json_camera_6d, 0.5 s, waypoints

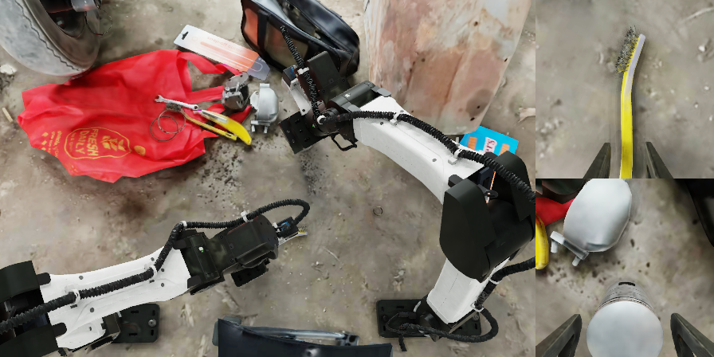R 75 -107 846, -23 0 97, 85 -49 20, 80. L -19 139 801, 36 7 93, 45 86 -24, 30. Camera 834, 4 -29 -96
{"right": {"position": [0.075, -0.107, 0.846], "rotation": [-0.481, -0.869, -0.116, 0.846, -0.494, 0.202], "gripper": 0.080}, "left": {"position": [-0.019, 0.139, 0.801], "rotation": [0.815, -0.506, -0.282, 0.450, 0.860, -0.240], "gripper": 0.030}}

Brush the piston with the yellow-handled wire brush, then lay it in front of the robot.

{"right": {"position": [0.097, -0.116, 0.769], "rotation": [-0.494, -0.866, -0.081, 0.855, -0.500, 0.137], "gripper": 0.080}, "left": {"position": [-0.028, 0.109, 0.724], "rotation": [0.807, -0.511, -0.295, 0.453, 0.857, -0.245], "gripper": 0.030}}
